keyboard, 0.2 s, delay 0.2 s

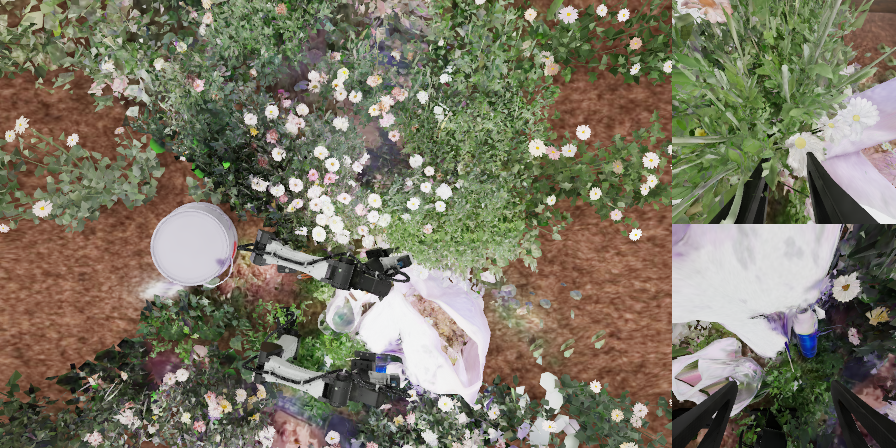R 150 1697 -469, 45 89 0, -1 0 -100, 94. L 223 1673 -119, 74 59 33, 35 8 -93, 36. Camera 2015, 2 100 -2, 100 -2 0

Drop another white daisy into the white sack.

-
